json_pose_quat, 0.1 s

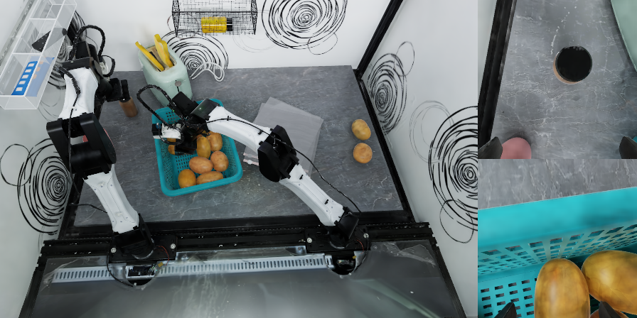R 344 209 63, 6 52 -85, 100 2 8, 68. L 479 422 168, 41 8 -91, 20 -98 0, 91. Camera -198 27 901, 49 -3 -87, -5 -100 1
{"right": {"position": [0.344, 0.209, 0.063], "rotation": [0.166, -0.664, -0.696, -0.217], "gripper": 0.068}, "left": {"position": [0.479, 0.422, 0.168], "rotation": [0.022, -0.971, -0.100, -0.214], "gripper": 0.091}}

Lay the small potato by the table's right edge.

{"right": {"position": [0.342, 0.210, 0.043], "rotation": [0.169, -0.668, -0.696, -0.202], "gripper": 0.067}, "left": {"rotation": [0.021, -0.972, -0.100, -0.214]}}
